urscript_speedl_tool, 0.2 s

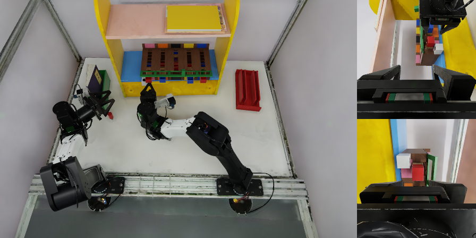R -121 779 596, -1 0 100, 0 -100 0, 45. L -274 722 505, 72 1 70, 1 100 -2, 55. Camera 969, 1 87 49, 100 -1 0

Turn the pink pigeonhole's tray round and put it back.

speedl(in_tool([-0.002, -0.003, 0.040, 0.00, 0.00, 0.00]), a=5) # right
rq_move(130) # right
speedl(in_tool([-0.002, 0.000, 0.001, 0.00, 0.00, 0.00]), a=5) # left
rq_move(100) # left
